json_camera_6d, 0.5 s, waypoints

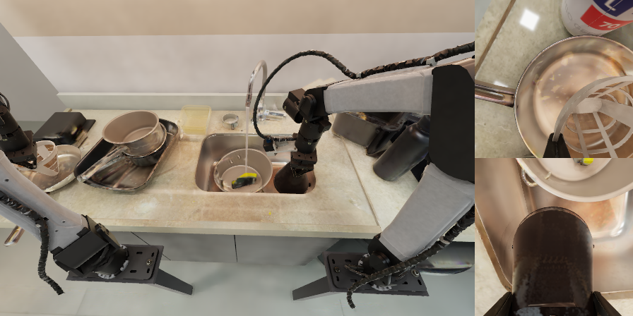R 187 22 611, -1 63 78, 17 -77 62, 68. L -608 22 572, -25 66 71, -51 -71 49, 2. Camera 718, -2 -62 -78
{"right": {"position": [0.187, 0.022, 0.611], "rotation": [-0.985, -0.141, 0.101, 0.173, -0.767, 0.618], "gripper": 0.068}, "left": {"position": [-0.608, 0.022, 0.572], "rotation": [-0.824, 0.239, -0.513, -0.510, -0.708, 0.489], "gripper": 0.002}}

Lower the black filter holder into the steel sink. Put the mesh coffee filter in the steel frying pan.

{"right": {"position": [0.181, 0.066, 0.687], "rotation": [-0.985, -0.152, 0.085, 0.173, -0.785, 0.595], "gripper": 0.056}, "left": {"position": [-0.602, 0.034, 0.579], "rotation": [-0.828, 0.237, -0.507, -0.511, -0.692, 0.510], "gripper": 0.026}}
